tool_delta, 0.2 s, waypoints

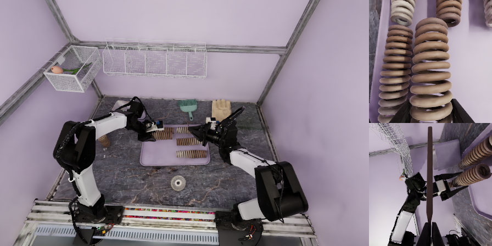R 38 614 445, -88 14 45, 5 98 -21, 5. L -162 754 497, 49 86 13, 10 9 -99, 46. Camera 824, 1 79 62, 100 -1 0

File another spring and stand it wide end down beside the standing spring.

R493487515502499497495 L538479443515506497454
